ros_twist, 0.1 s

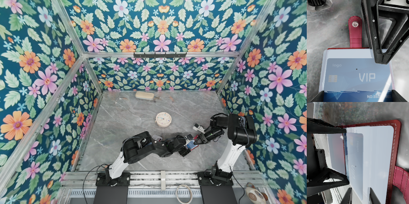R 213 -239 29, -24 76 -61, 28 -55 -79, 22. L 211 -170 18, 37 -70 -61, -88 -47 0, 84. Camera -110 62 911, 62 0 -78, 0 -100 0

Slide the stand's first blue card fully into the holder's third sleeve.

right_twist: {linear: {x: 0.000, y: 0.001, z: -0.009}, angular: {x: 0.00, y: 0.00, z: 0.06}}
right_gripper: {position: 0.017}
left_twist: {linear: {x: 0.000, y: -0.002, z: -0.003}, angular: {x: 0.13, y: 0.08, z: -0.02}}
left_gripper: {position: 0.064}
